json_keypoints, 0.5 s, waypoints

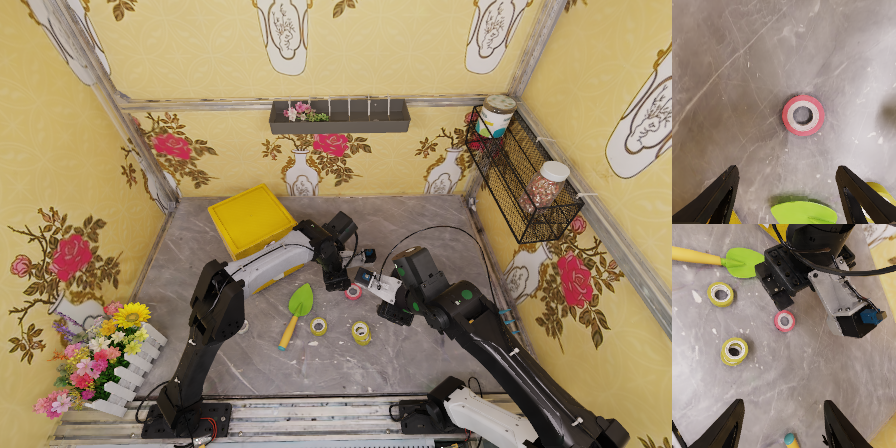R 214 -173 221, 50 32 -80, 84 -42 36, 59. L 346 -74 91, 14 -28 -95, -99 -11 -11, 77. Camera -131 -62 885, 65 0 -76, -1 -100 -2
{"right": {"points": [153.8, -211.4, 317.1, 181.3, -156.3, 206.8, 247.1, -189.4, 234.8]}, "left": {"points": [329.1, -40.3, 205.2, 298.0, -79.6, 85.8, 394.1, -68.5, 96.9]}}

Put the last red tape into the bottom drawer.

{"right": {"points": [153.8, -211.4, 317.1, 181.4, -156.2, 206.9, 247.1, -189.3, 234.9]}, "left": {"points": [333.3, -56.4, 186.4, 286.8, -100.0, 73.6, 384.3, -95.2, 73.8]}}
